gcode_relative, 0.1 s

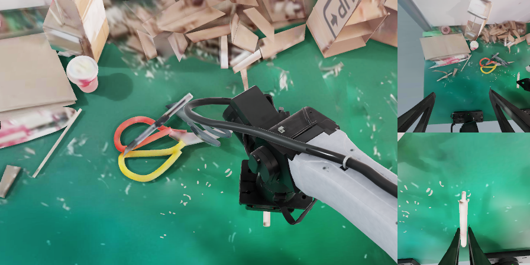R 228 -107 49, -1 -1 -100, -16 -99 2, 12. L 270 267 314, 49 -2 -87, -1 -100 1, 92. Camera 53 14 803, 36 -3 -93, -7 -100 0

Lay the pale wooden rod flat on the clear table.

T1 G91 G1 X-6.2 Y-9.1 Z-7.1 A0.0 B-0.1 C1.3 S0.0
